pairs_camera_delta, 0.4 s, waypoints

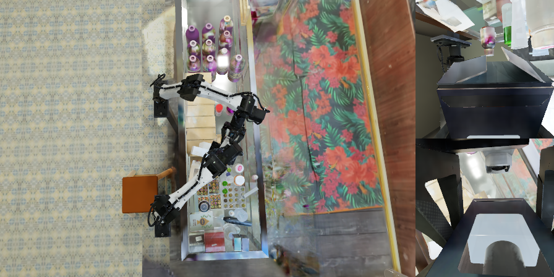R 77 47 1274, 15 -29 95, 92 40 -2, 78. L 97 24 1269, -34 90 28, 92 39 -12, 59. Camera 1454, 0 -16 -99

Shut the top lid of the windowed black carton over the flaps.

R: position x=+3 y=-6 z=-37 rotation rx=+3.8 ry=+5.0 rz=-0.9 grip=-1 | L: position x=+1 y=-6 z=+32 rotation rx=+3.6 ry=-2.4 rz=+0.5 grip=-2
